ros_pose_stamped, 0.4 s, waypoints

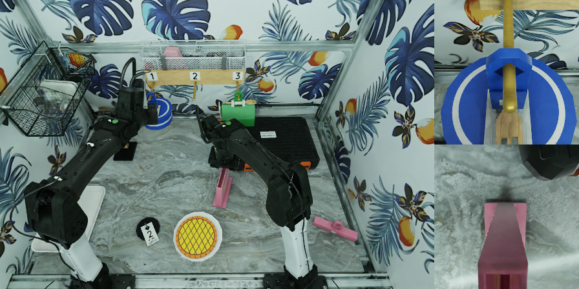R 373 -89 144, 19 -5 -98, -23 -97 1, 45. L 519 188 295, 87 0 -50, 0 -100 0, 48. Camera -127 -58 898, 63 0 -78, -1 -100 0
right_pose: {position: {x: 0.3733, y: -0.0889, z: 0.1439}, orientation: {x: 0.988, y: -0.115, z: 0.100, w: 0.015}}
right_gripper: {position: 0.0452}
left_pose: {position: {x: 0.5191, y: 0.1879, z: 0.2945}, orientation: {x: 0.866, y: 0.002, z: 0.499, w: 0.000}}
left_gripper: {position: 0.0478}

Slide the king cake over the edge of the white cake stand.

right_pose: {position: {x: 0.3639, y: -0.0799, z: 0.1939}, orientation: {x: 0.993, y: -0.056, z: 0.105, w: -0.008}}
right_gripper: {position: 0.0462}
left_pose: {position: {x: 0.5191, y: 0.1880, z: 0.2946}, orientation: {x: 0.866, y: 0.002, z: 0.500, w: 0.001}}
left_gripper: {position: 0.0484}
